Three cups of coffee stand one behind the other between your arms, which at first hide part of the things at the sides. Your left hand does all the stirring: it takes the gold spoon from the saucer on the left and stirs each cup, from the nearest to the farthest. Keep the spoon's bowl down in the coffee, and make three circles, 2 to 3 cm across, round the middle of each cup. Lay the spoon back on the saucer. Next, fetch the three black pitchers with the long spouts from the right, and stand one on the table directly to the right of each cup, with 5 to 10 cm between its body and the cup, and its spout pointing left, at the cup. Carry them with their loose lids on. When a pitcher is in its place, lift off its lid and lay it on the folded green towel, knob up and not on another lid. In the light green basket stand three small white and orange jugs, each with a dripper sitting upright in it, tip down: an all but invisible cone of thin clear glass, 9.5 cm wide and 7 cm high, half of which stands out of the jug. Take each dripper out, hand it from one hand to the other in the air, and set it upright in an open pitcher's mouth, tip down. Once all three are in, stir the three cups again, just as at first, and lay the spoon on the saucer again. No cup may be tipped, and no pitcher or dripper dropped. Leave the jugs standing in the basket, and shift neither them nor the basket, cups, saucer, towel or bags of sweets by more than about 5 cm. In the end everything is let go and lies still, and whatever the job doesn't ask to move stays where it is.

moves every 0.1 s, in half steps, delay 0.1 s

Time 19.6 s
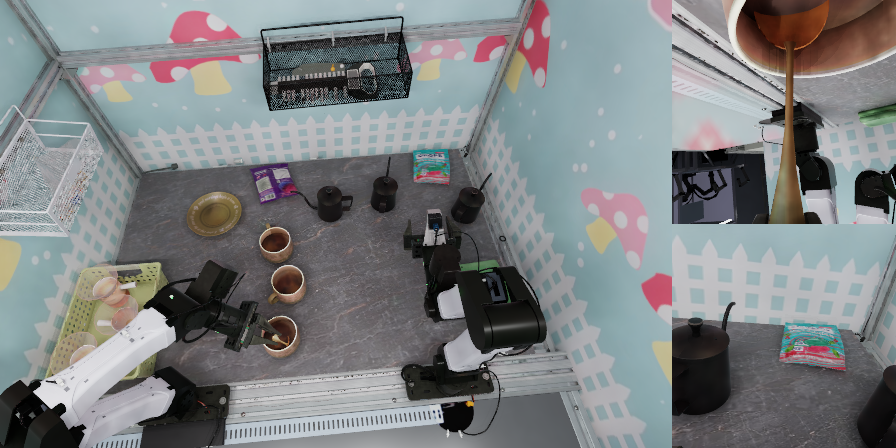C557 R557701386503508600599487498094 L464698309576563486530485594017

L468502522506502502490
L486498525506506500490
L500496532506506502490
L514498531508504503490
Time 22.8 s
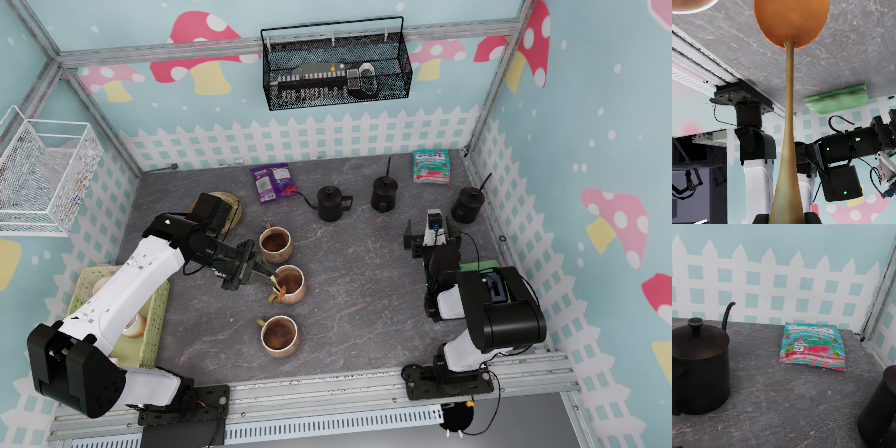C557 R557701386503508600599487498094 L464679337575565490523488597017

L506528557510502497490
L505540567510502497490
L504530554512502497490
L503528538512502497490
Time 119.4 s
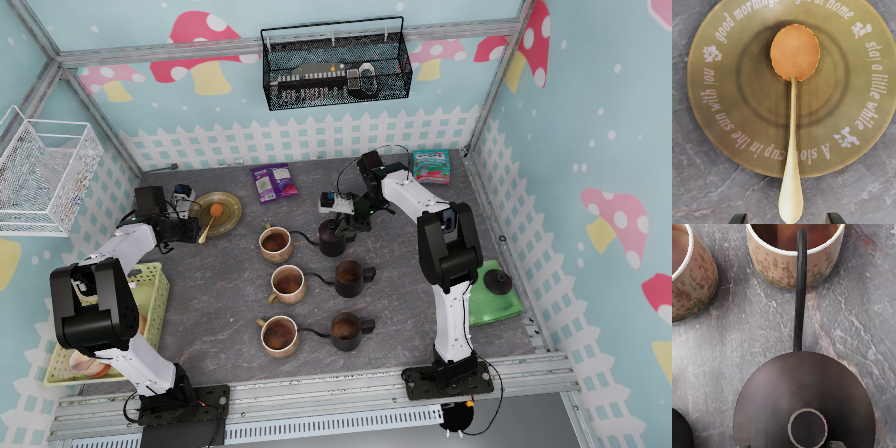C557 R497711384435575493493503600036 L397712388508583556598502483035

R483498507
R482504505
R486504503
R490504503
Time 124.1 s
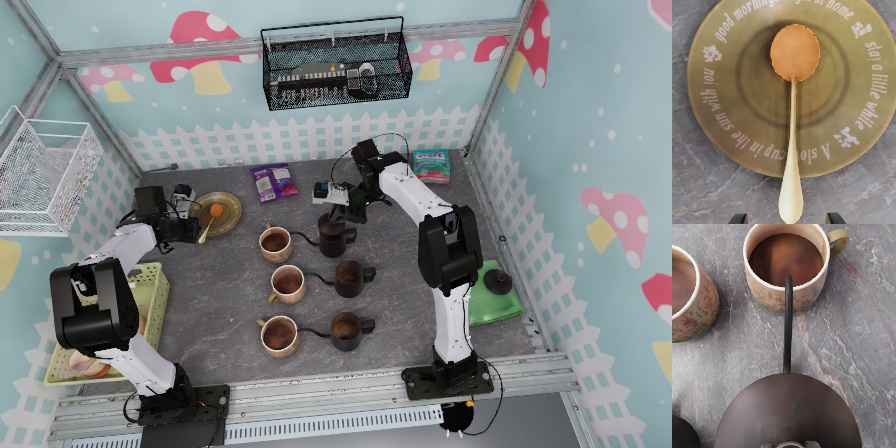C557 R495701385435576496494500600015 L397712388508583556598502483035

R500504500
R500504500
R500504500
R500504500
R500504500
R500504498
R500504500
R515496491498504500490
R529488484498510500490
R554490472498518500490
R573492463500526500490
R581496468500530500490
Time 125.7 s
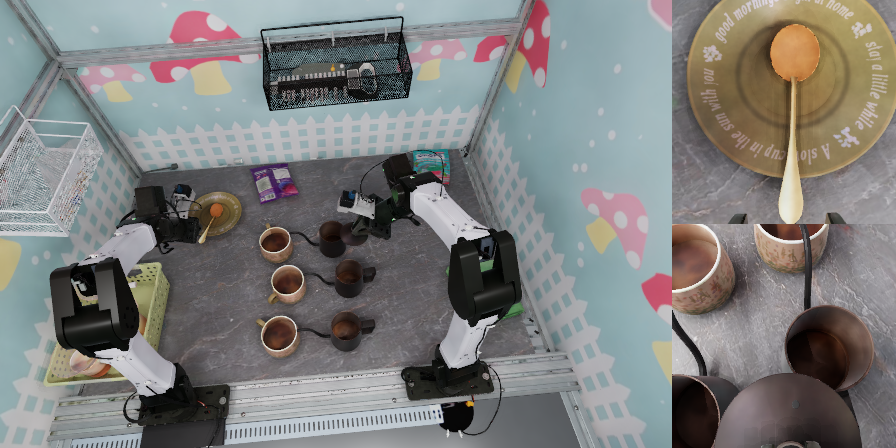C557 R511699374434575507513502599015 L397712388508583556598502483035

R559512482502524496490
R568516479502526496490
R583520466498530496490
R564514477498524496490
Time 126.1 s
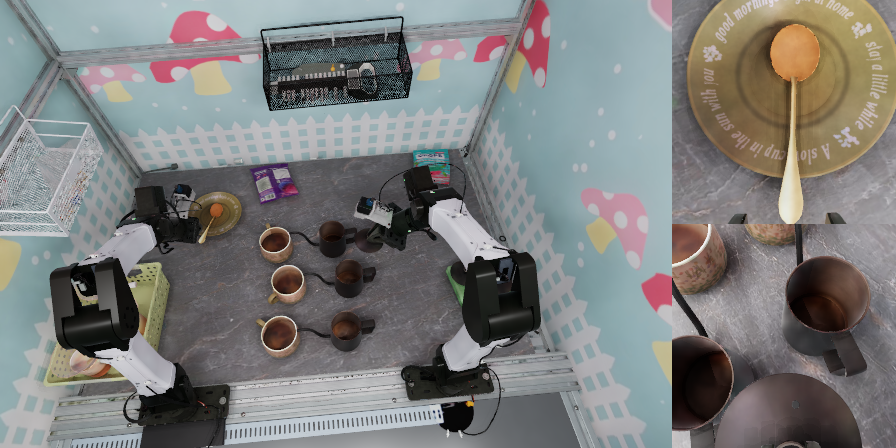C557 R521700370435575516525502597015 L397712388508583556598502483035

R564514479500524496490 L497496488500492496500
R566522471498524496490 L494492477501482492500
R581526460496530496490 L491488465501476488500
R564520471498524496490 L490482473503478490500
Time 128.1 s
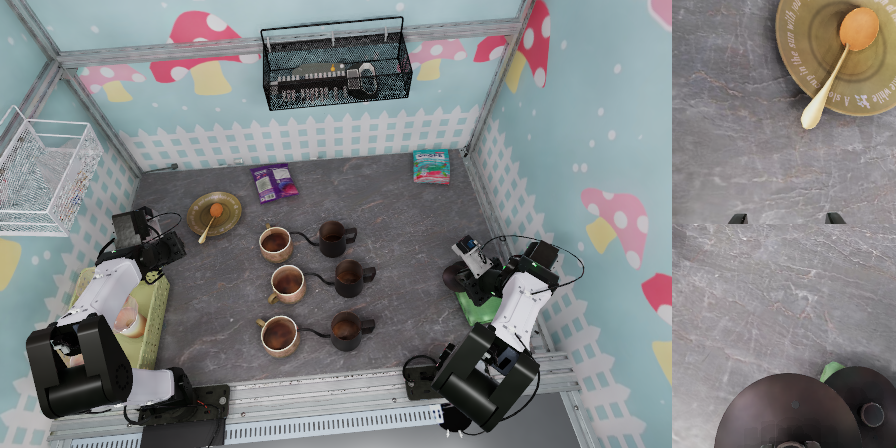C557 R576708344467576556584497554015 L393705367498580560590475536035

R529528458497510508490 L481490458499466488500
R533534456497512508490 L482494452497462486500
R538536455497514510490 L480496448497462484500
R531546460497512508490 L478492440497458482500
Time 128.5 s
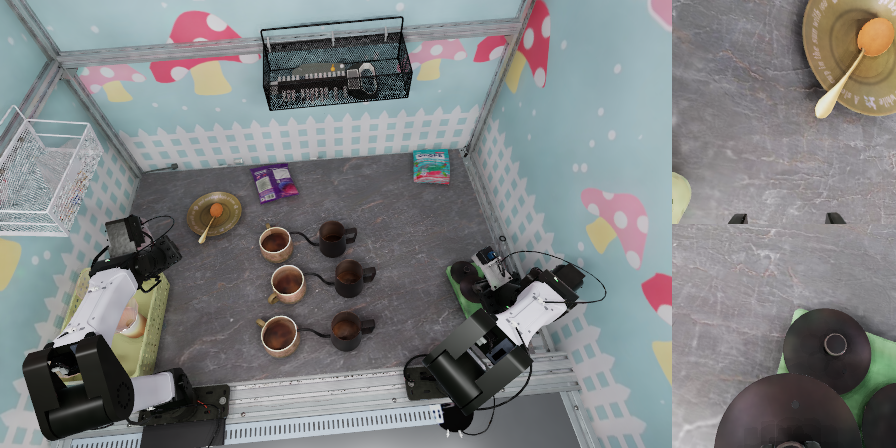C557 R586711338474576559590497543015 L392702362495580560582469548035

R521556467499508508490 L477492434498452480500
R508566479499504508490 L477492426496446478500
R501566488 L478492424496444476500
R496554496 L478494422496444474500
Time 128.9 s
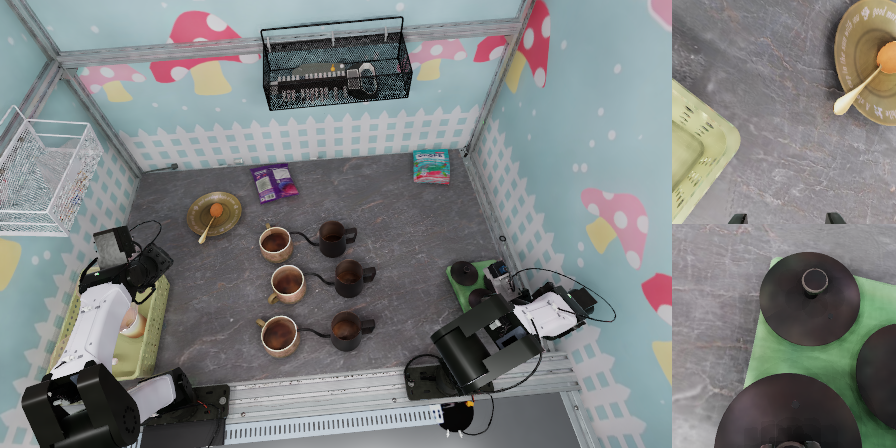C557 R589719334475577559592500539015 L389698354489580560566461564035

R494546500 L478498418494442473500
R494530500 L480502418494442473495
R492520499 L482504418494442473495
R490512497 L480506418494442473500
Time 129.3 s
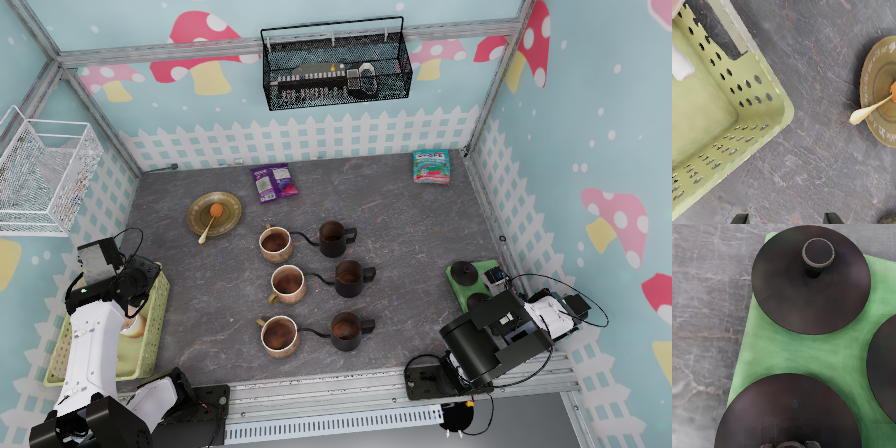C557 R590723335476577560592498539015 L386695344484580557542453578031

R486512495500498506490 L480508416494444471500
R484512495499498508522 L482508416494444471500
R483512493499498508522 L486510419494446471500
R484496495499498508518 L492512421494448469500
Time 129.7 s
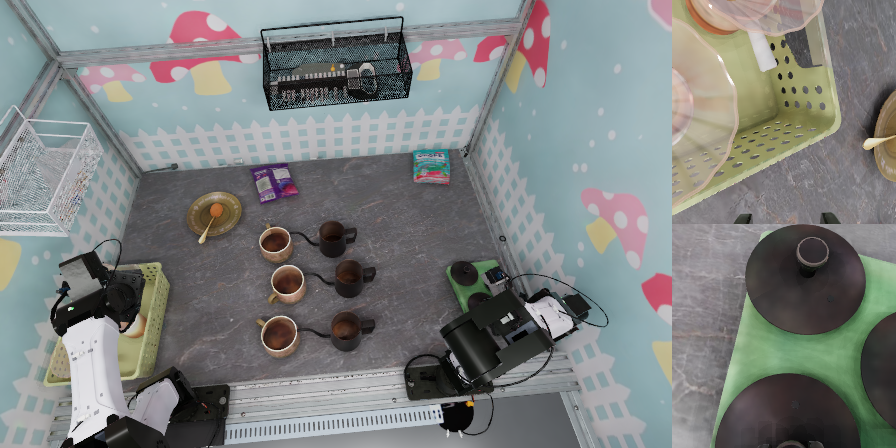C557 R589724335476576560592498540036 L381694334477582552513449585031

R488478495 L494510423496448470500
R490454497 L496510425496448470500
R496440498 L497508434498454474500
R498442500 L502506448498464478500
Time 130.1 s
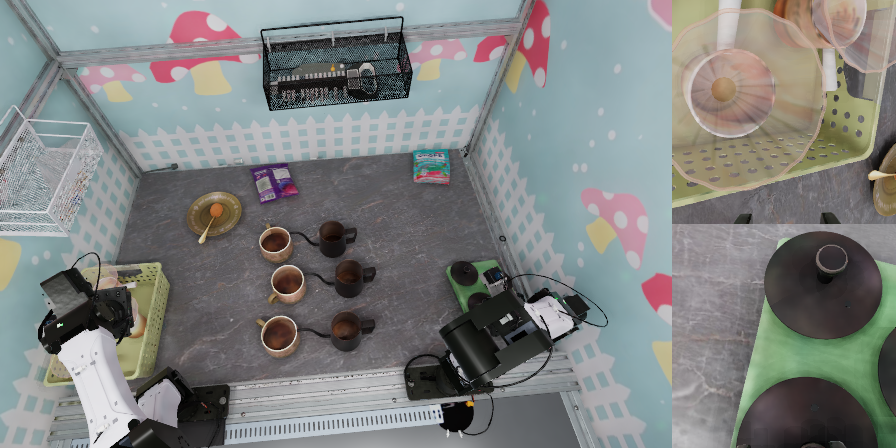C557 R588721334474576560591499541036 L378694325475585546487450585031

R494454498 L501506456500470480500
R490466495498500506500 L503504462499474484500
R492468495 L501504466501476486500
R496470498 L502502472501480488500
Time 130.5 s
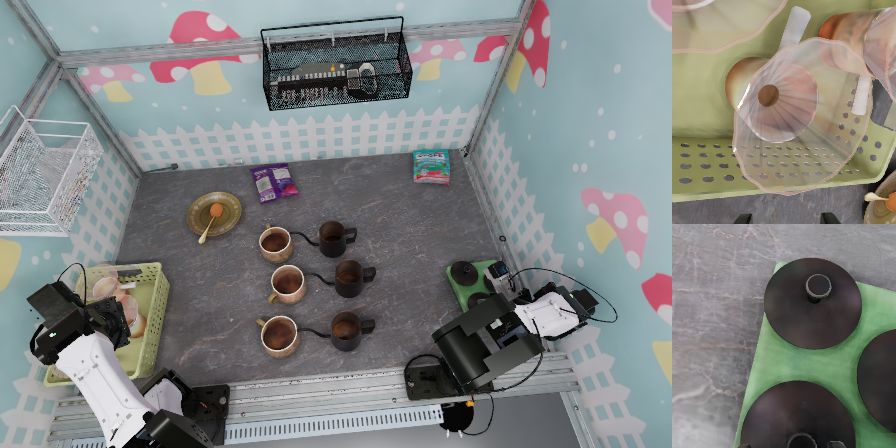C557 R588715334473576560591500541036 L377695318475587542467452581031

R498472498 L502502476501482488500
R498474498 L503506480499486490500
R498474498 L501510484499486490500
R500474498 L501512486501486492500
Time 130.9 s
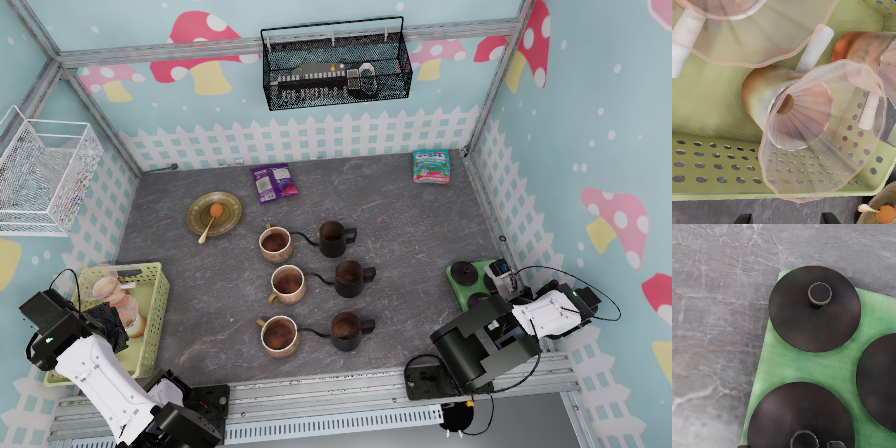C557 R587713334473575560591500541036 L376695315475588540460452578031

R500476498 L501514486501488492500
R502480498 L503512490498492494500
R500484498 L505510492498494494500
R502486500 L504508494498496496500
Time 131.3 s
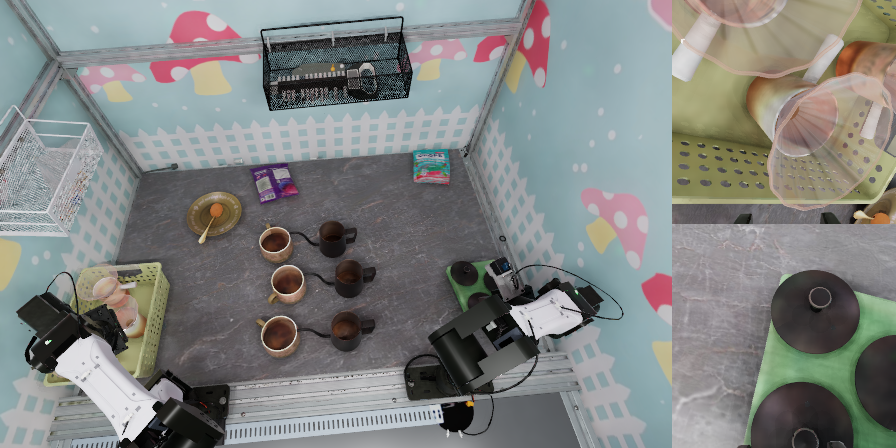C557 R587711334472575560591501541036 L375696314474588540456453576031

R502488500 L504506494
R502488500 L504508494
R502490500 L504508494
R500494500 L504506496
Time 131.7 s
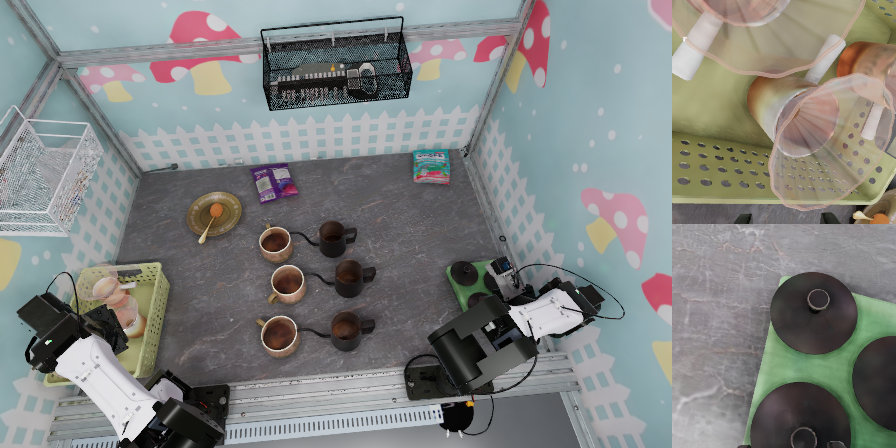C557 R588710334473575560591500541036 L376696314475588540455453576031

L502504496
L502502498
hold
hold
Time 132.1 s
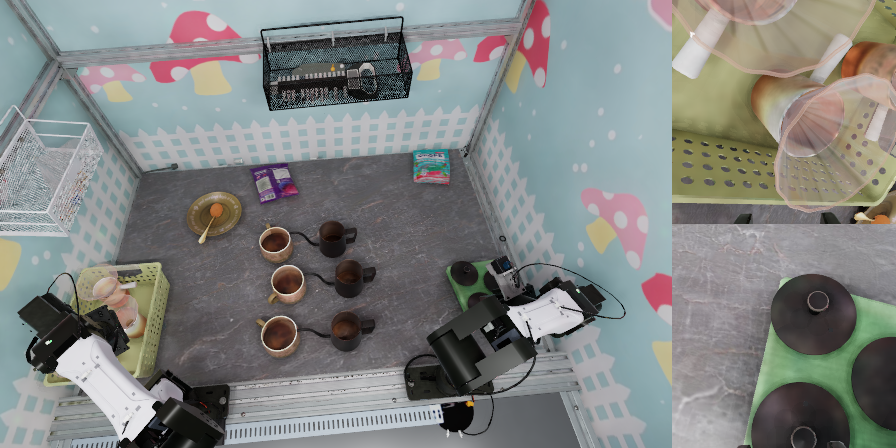C557 R587710334473575560591500541036 L376697314475589539454454576031

hold
L494516504
L485530507
L479544514
L472544524
L472536528504502506500
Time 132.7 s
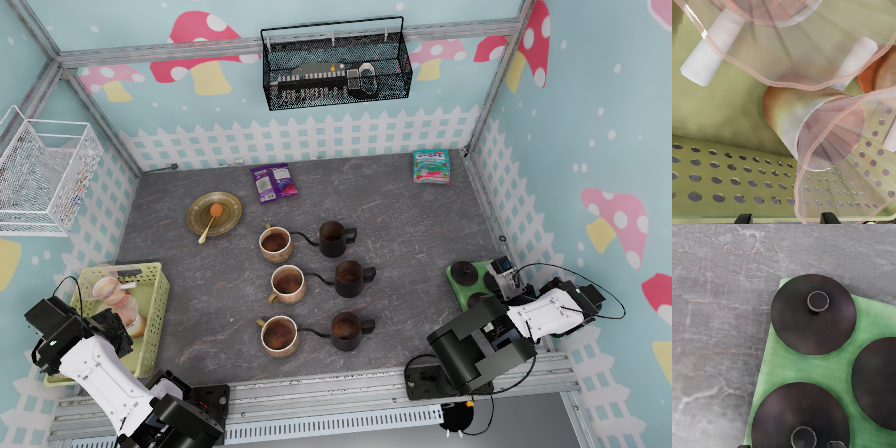C557 R587710334473575560591500541036 L375704314478590537452457576031

L472524528506502506500
L476506522507500509486
L481498517505500508486
L487494511506500506492
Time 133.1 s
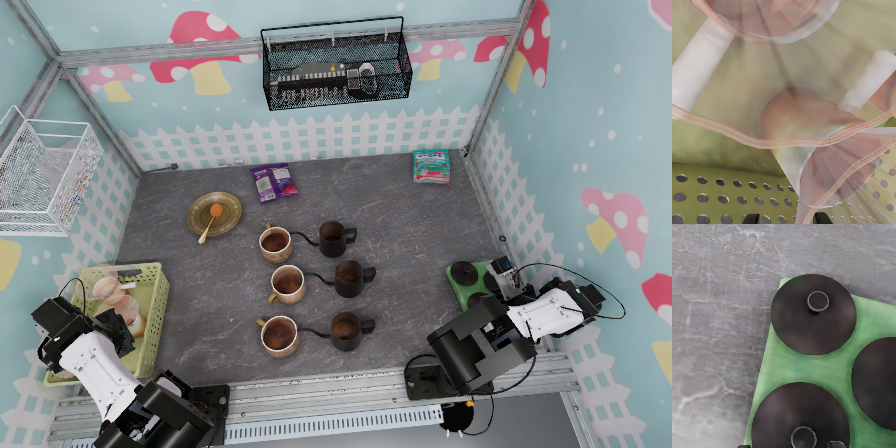C557 R587710334473575560591500541036 L373708316478590537452457576021

L493496508
L496498506
L496496506
L496496506502502504491
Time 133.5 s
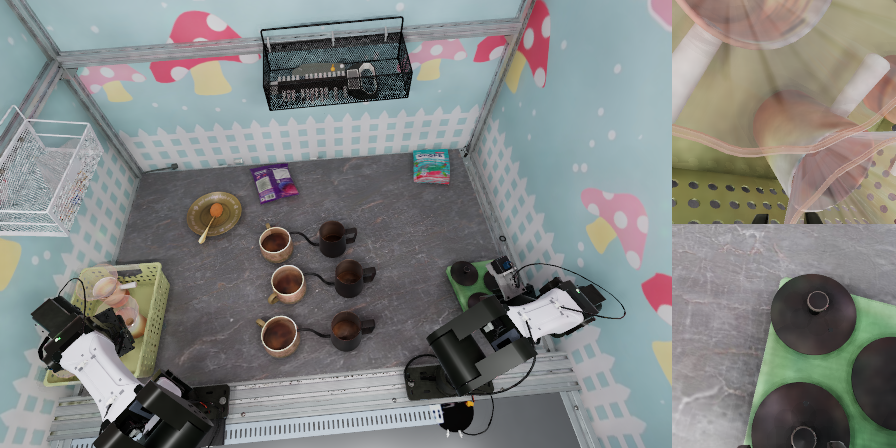C557 R587710334473575560591500541036 L372708317477589538452455575017

L496496506502502504491
L498498504
hold
hold
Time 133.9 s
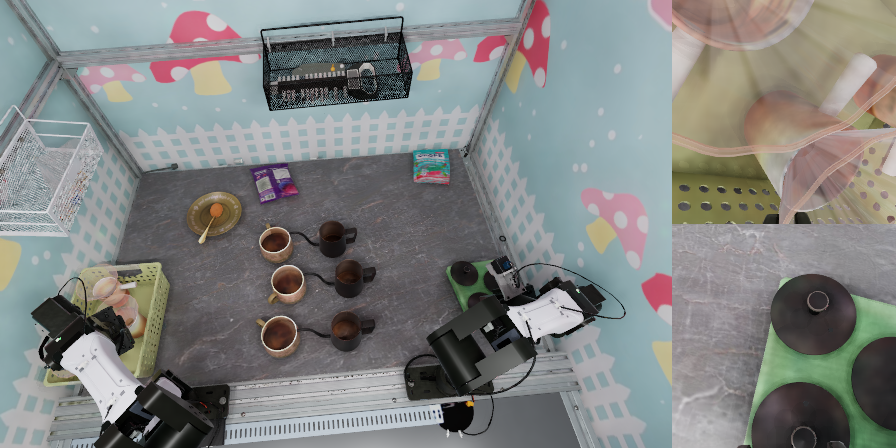C557 R587710334473575560591500541036 L372707317475588540453453575008

hold
L502502498498500500492
L500502498498500498492
L502504496498500498493
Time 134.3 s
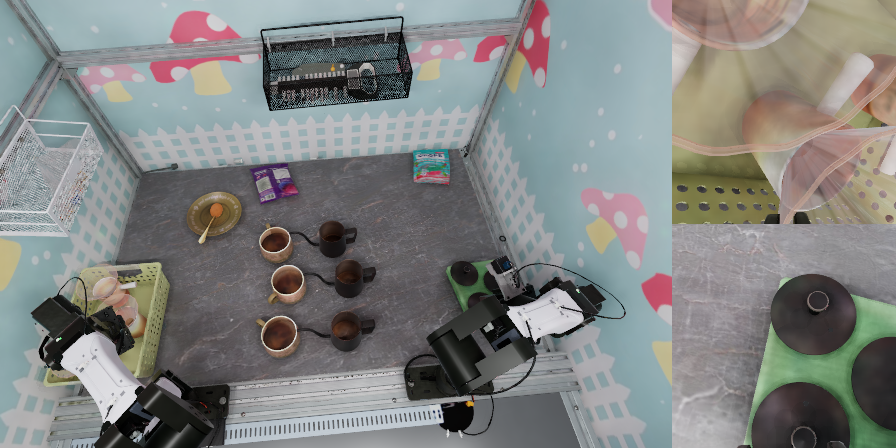C557 R587710334473575560591500541036 L372707318475588540454453575008

L502504496498500498493
L502502496498500498493
L502504496
L502502496
L502482498502500502493
L502462500504500506493
L500440500507500511493
L496422504511500515493
L489420507513500517493
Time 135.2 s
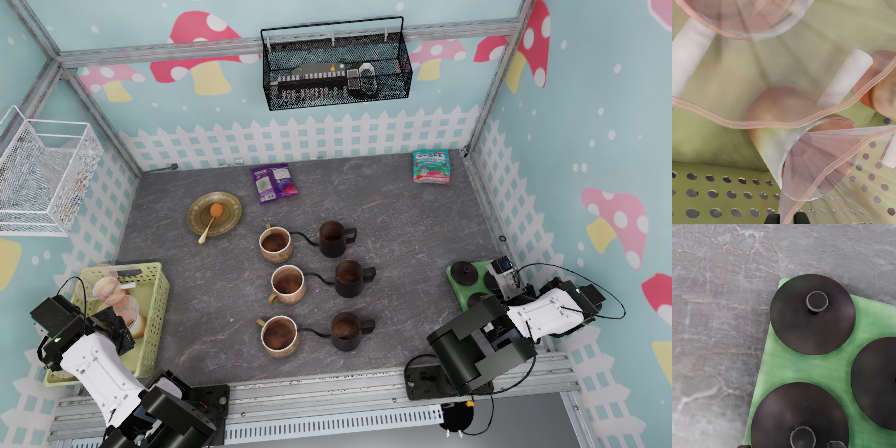C557 R588710334473575560591500541036 L373705317475588540454453575007

L489430509511500515493
L489452507509500511493
L491466507507500509493
L489470507507500511493
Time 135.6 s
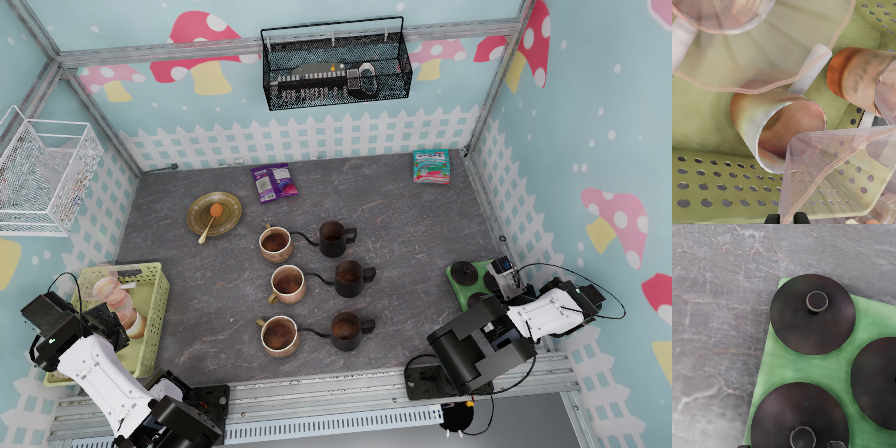C557 R588710334473575560591500541036 L373698316473587542455450574007

L487470509507500511493
L485470511507500511493
L485470511507500511493
L487472511507500511493
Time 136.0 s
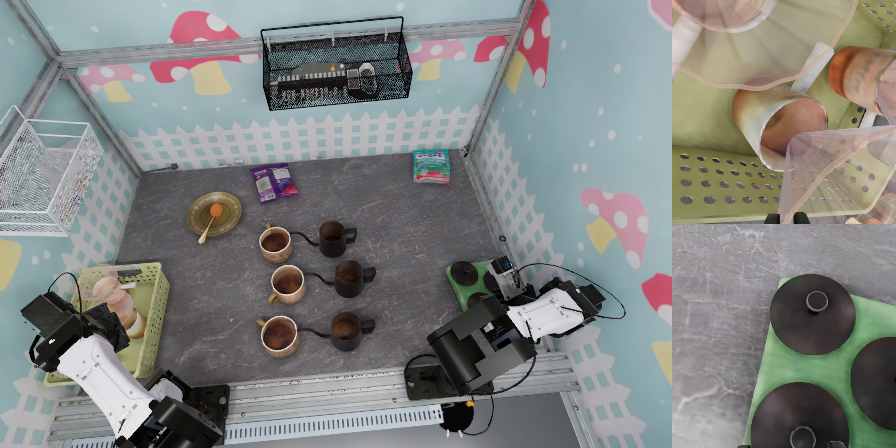C557 R588710334473575560591500541036 L373698316472586542455450574007

L489480507505500508493
L492488505504500506493
L494494504
L496498504
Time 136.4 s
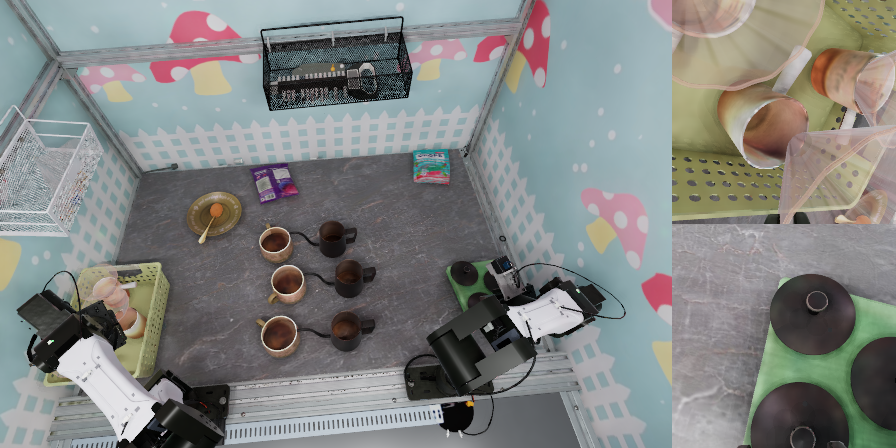C557 R588710334473575560591500541036 L372695317469584544457446573007

L496498502
hold
hold
hold
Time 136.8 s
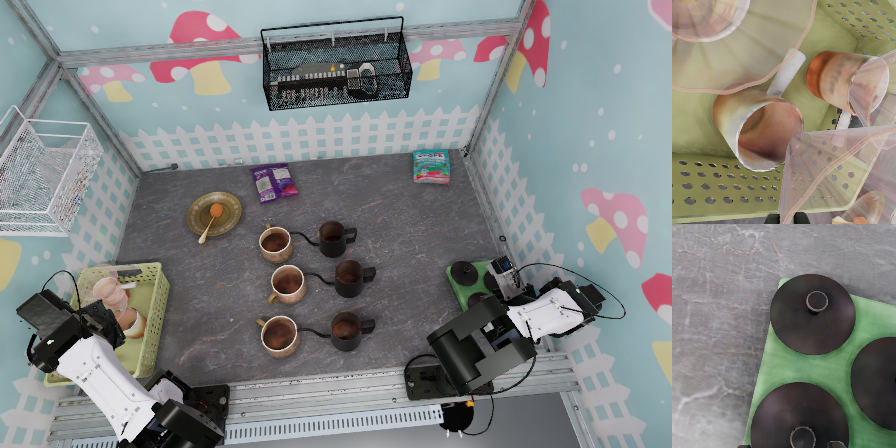C557 R588710334473575560591500541036 L372695317468584544458446573007

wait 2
L516490505500508498493
L531478512500514498493
R482494503496504502500 L560480523498528498493
R463488507492506505500 L582490526494536496493
R457488507490508505500 L579502518492530493493
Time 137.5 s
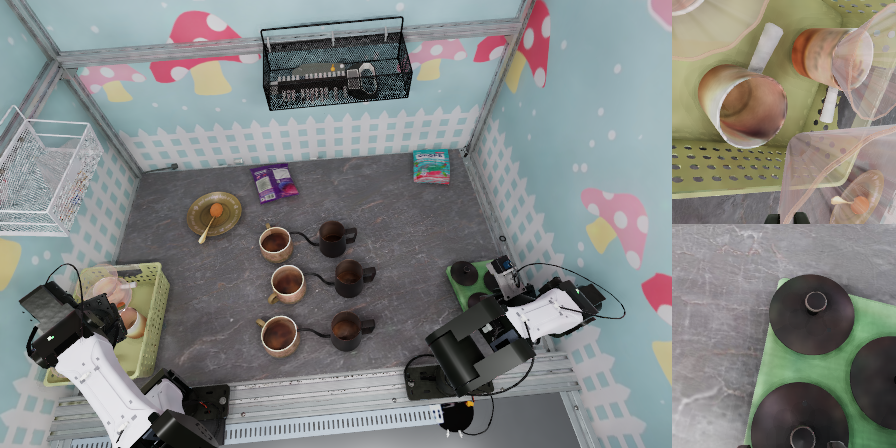C557 R586708335474576560592499540036 L378690322474583549470444577007

R439490507485512513500 L571506511492526493493
R425492506479518518500 L564506509492522495493
R411492507474520522500 L567506511492524495493
R434500499476520520500 L550504506494516496493
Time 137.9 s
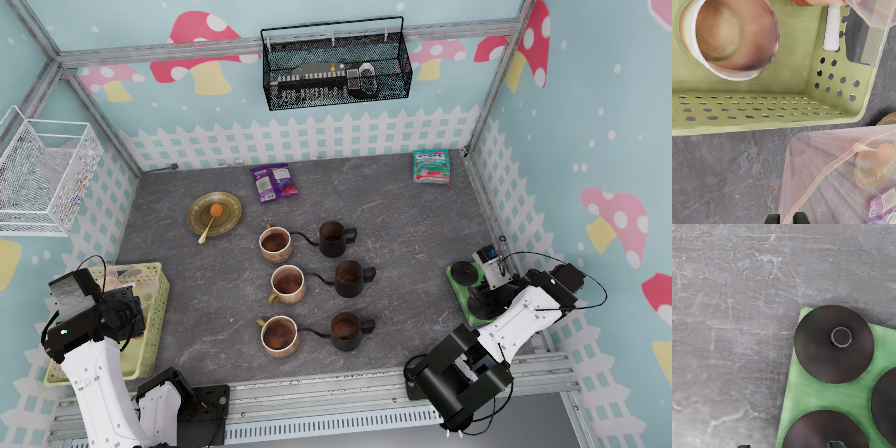C557 R578704338474577558592501540036 L388690326483584551482446582007

R440504497474526522500 L546504505494514496493
R438500499472528520500 L546504507494516498493
R421494506472526520500 L559502512492524497493
R443492506479526514500 L548502508494518498493
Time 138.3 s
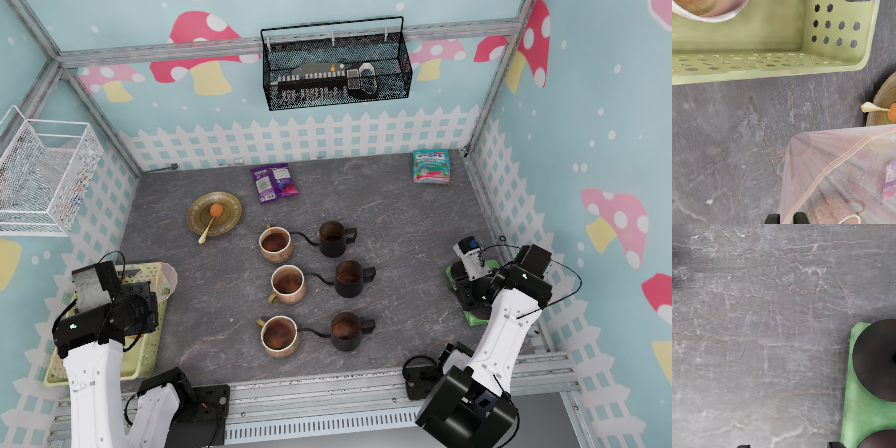C557 R565702339470581551593513535036 L397690328491584553493447584007

R451486512481530511500 L544504507494516498493
R448478518481532511500 L547506510492518497493
R434474523481530511500 L557506514492524499493
R456478525485530509500 L545504513494518500493
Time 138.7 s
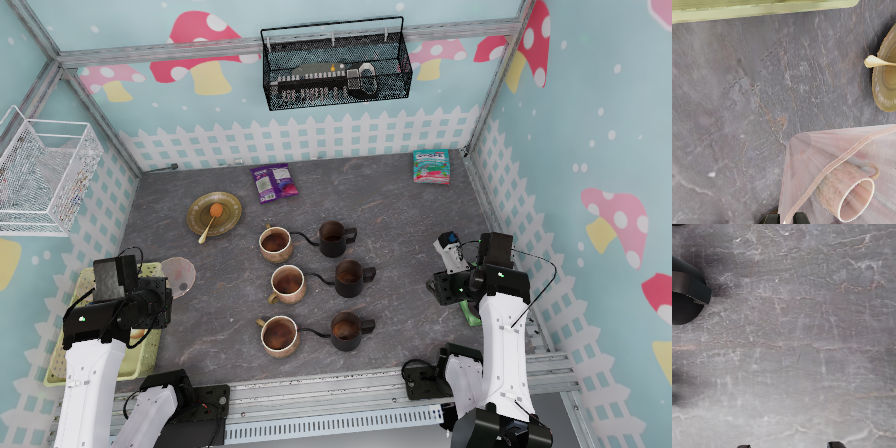C557 R550699338466584542593523528036 L408689331500585552507448585007

R458480527485532507500 L543504513496518500493
R450480528485532507500 L547500516496518500493
R429472531485528509500 L556498522496524500493
R447474532491526507500 L547500520498520500493
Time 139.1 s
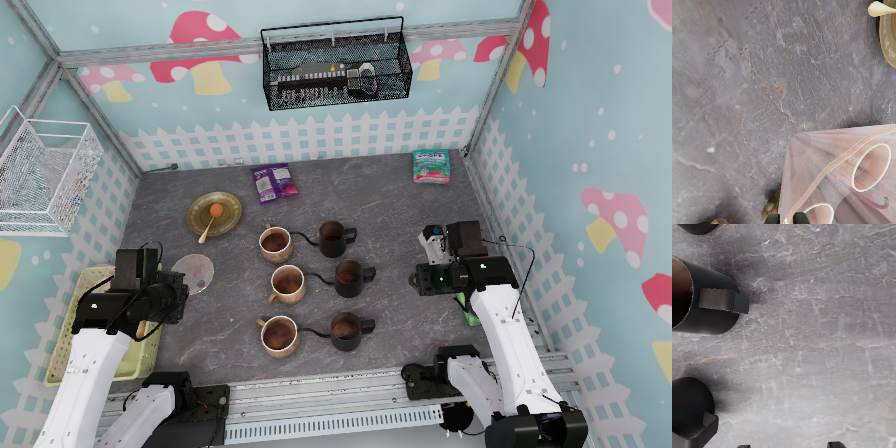C557 R539696339466587535594530518036 L416689334508587549519450585007

R449476534491530507500 L545502519498518500493
R441476532489530507500 L549502518498520500493
R423470532489526509500 L561498521498526500493
R439474532495524510500 L547498518498520500493
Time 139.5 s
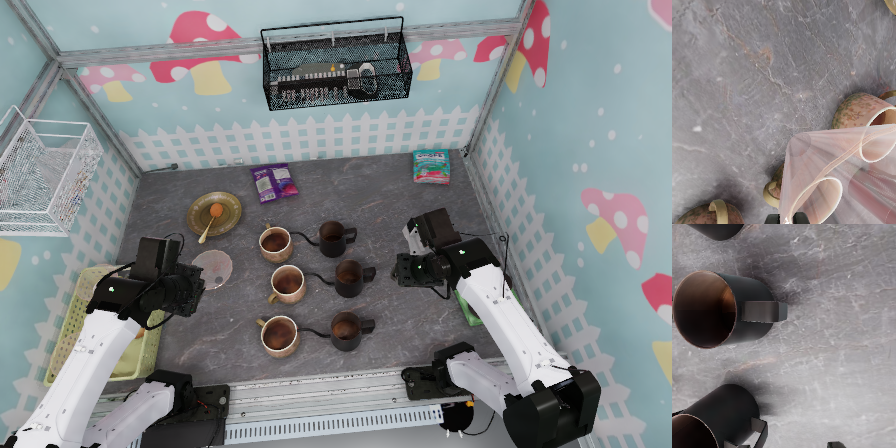C557 R530693341466589529594534507036 L423690337513588546529452583007

R441476532493524510500 L549500518498522500493
R435476531491524507500 L555500518498524500493
R419472532489522509500 L567500521498530498493
R436480527493520508500 L553502516498526498493
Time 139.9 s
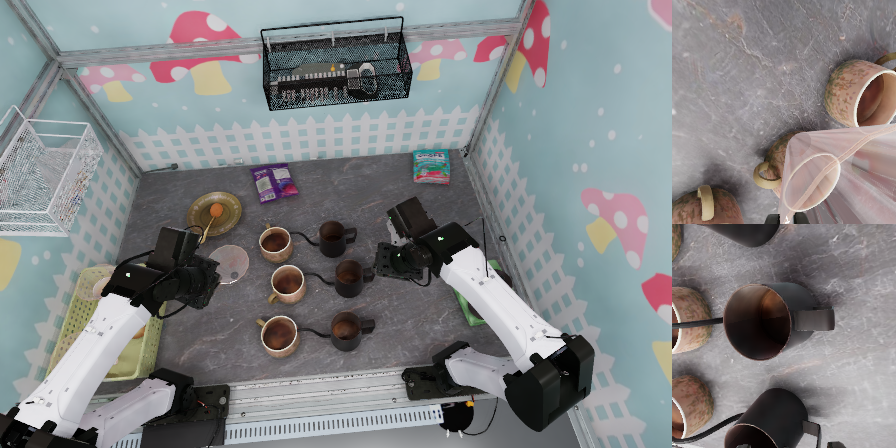C557 R519690343464590525592538497036 L432689340518588543538453579007

R438480523493522508500 L555502516498528498493
R432478525491522507500 L561500517496530500493
R416472528489522509500 L575500520496536500493
R436482523492518505500 L557502512498530498493
